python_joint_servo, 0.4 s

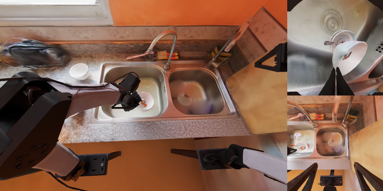R joints -14 75 99 -84 -6 -11, 273 -353 515, 50 0 -87, 0 -100 0, 92. L joints -36 108 55 -20 10 -65, 283 78 177, 13 -30 -94, 44 -83 33, 4. Camera 62 56 748, 44 -4 -90, -4 -100 2
right.servo_j([-0.240, 1.316, 1.735, -1.469, -0.106, -0.199])
right.gripper.move(0.092)
left.servo_j([-0.624, 1.884, 0.960, -0.342, 0.180, -1.140])
left.gripper.move(0.004)

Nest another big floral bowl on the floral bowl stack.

left.servo_j([-0.510, 1.549, 1.096, -0.794, 0.214, -1.021])
left.gripper.move(0.000)
